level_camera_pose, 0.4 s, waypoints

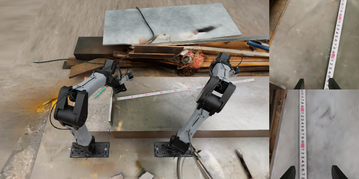R 551 779 491, 56 83 7, 13 -1 -99, 53. L -60 787 452, 48 85 20, 37 0 -93, 36. Camera 871, 1 87 49, 100 -1 0
R638695373556583507513499401053 L485697363548585520537500407036

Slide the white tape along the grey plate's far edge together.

R638701379557582508515499401054 L504700360559580514525499403041
